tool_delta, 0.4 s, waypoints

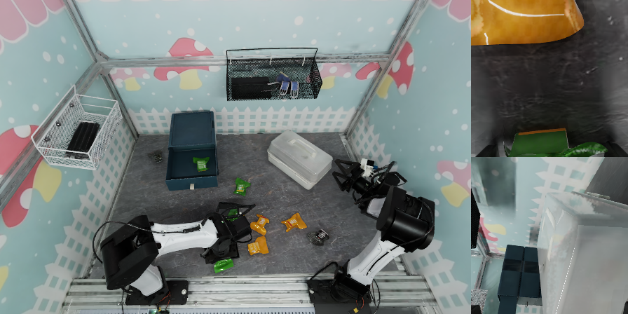R 414 740 534, -58 9 81, 21 98 4, 90. L -49 867 233, -1 100 -1, 98 1 17, 69. Camera 883, 0 78 63, 100 0 0

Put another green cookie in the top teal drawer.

R500500500500500500501 L500500500500500500458
